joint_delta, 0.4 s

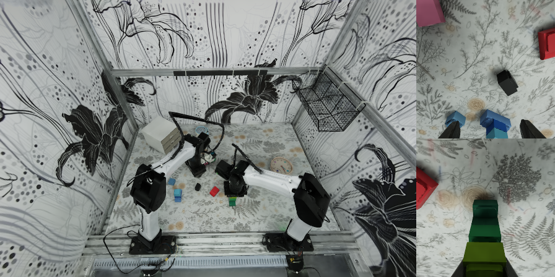R joints 51 99 70 -62 0 50, 194 -69 85, 0 0 -100, 0 -100 0, 31. L joints -32 109 93 -75 2 26, 302 117 126, -1 1 -100, -85 -52 0, 54. Camera -119 54 906, 64 0 -77, -2 -100 -1

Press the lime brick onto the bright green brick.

R499514481516498499469 L500500500500500500501
